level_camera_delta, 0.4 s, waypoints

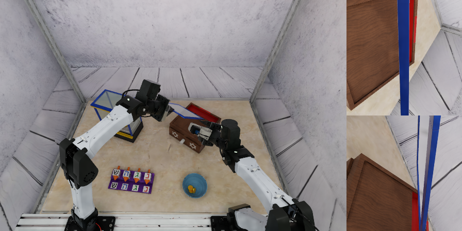R 118 651 493, -52 33 78, 38 -73 57, 45. L -9 610 559, 60 64 48, 39 -76 52, 3. Camera 879, 0 76 65, 100 0 0

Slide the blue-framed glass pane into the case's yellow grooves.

R494487515506500501506 L501504501499500500497
